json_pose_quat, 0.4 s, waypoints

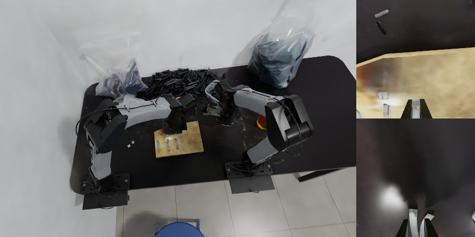R 238 -243 28, 8 0 -100, 92 -37 7, 20. L 194 -9 41, 1 -4 -100, 2 -100 4, 11. Camera -173 3 854, 47 -3 -88, -10 -100 -2
{"right": {"position": [0.238, -0.243, 0.028], "rotation": [0.023, 0.828, 0.559, 0.031], "gripper": 0.020}, "left": {"position": [0.194, -0.009, 0.041], "rotation": [0.021, 1.000, 0.011, 0.007], "gripper": 0.011}}

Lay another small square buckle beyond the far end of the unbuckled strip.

{"right": {"position": [0.237, -0.241, 0.028], "rotation": [0.014, 0.829, 0.558, 0.035], "gripper": 0.018}, "left": {"position": [0.191, -0.013, 0.035], "rotation": [0.013, 1.000, 0.013, 0.006], "gripper": 0.000}}
